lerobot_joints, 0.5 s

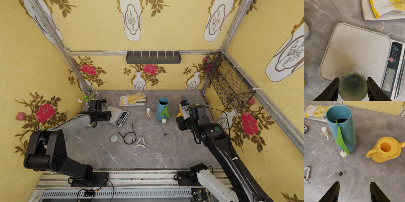R joints 16 55 59 -50 0 0, 267 -230 242, 67 19 -72, 27 -96 0, 46. L joints -3 92 55 -20 1 -1, 395 284 87, 55 -3 -84, -5 -100 1, 43. Camera -60 -59 800, 64 0 -77, -1 -100 -1
{"right_j1.pos": 15.8, "right_j2.pos": 54.8, "right_j3.pos": 58.6, "right_j4.pos": -49.7, "right_j5.pos": -0.4, "right_j6.pos": 0.3, "right_grip.pos": 53, "left_j1.pos": -3.0, "left_j2.pos": 92.1, "left_j3.pos": 55.2, "left_j4.pos": -19.5, "left_j5.pos": 0.6, "left_j6.pos": -0.6, "left_grip.pos": 49}

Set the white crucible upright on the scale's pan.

{"right_j1.pos": 15.8, "right_j2.pos": 54.8, "right_j3.pos": 58.6, "right_j4.pos": -49.8, "right_j5.pos": -0.4, "right_j6.pos": 0.3, "right_grip.pos": 51, "left_j1.pos": -2.6, "left_j2.pos": 92.5, "left_j3.pos": 54.9, "left_j4.pos": -17.8, "left_j5.pos": 0.0, "left_j6.pos": 0.2, "left_grip.pos": 0}
